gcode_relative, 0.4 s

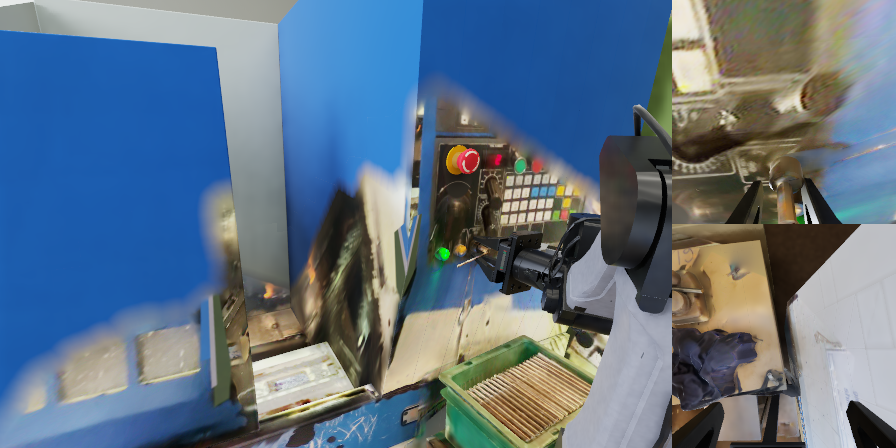R 271 -353 327, 48 -1 -88, 0 -100 1, 92. L 135 669 235, -21 98 -1, -6 -2 -100, 30. Camera -262 179 450, 23 93 -28, 97 -24 0

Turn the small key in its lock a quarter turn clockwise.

T2 G91 G1 X0.9 Y-5.6 Z0.0 A6.3 B-32.8 C-2.0 S30.2
